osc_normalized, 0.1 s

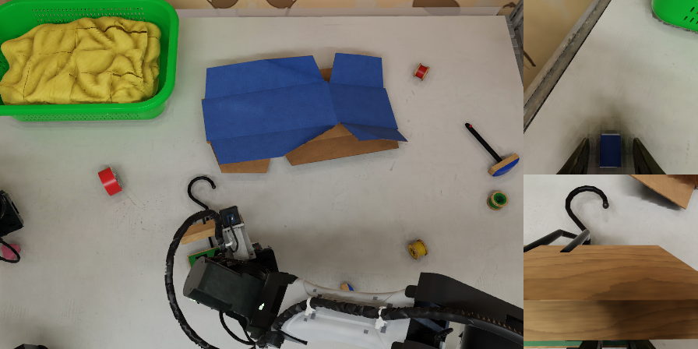R 217 20 28, 64 19 -75, 30 -96 0, 21. L 311 464 19, 66 29 -70, 40 -92 0, 40. Camera 14 -27 834, 40 1 -92, 0 -100 -1

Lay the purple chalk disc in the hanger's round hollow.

[0.000, 0.000, 0.000, 0.000, 0.000, 0.000, 1.00, 0.000, 0.000, 0.000, 0.000, 0.000, 0.000, 0.23]
